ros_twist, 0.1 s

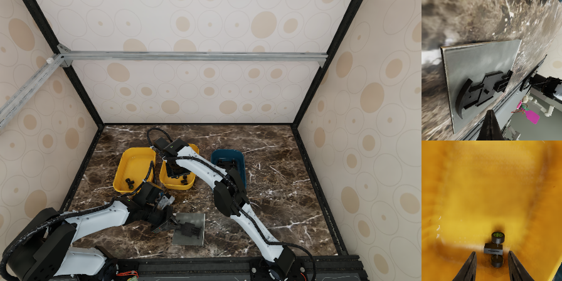R 377 70 62, 26 -3 -96, 21 -97 8, 36. L 149 67 42, -12 -74 -67, 15 -68 72, 0. Camera -116 -44 866, 65 -2 -76, -2 -100 2

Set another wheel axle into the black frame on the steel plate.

right_twist: {linear: {x: -0.005, y: 0.004, z: 0.006}, angular: {x: 0.00, y: 0.00, z: 0.00}}
right_gripper: {position: 0.035}
left_twist: {linear: {x: 0.000, y: 0.000, z: 0.000}, angular: {x: 0.00, y: 0.00, z: 0.00}}
left_gripper: {position: 0.000}
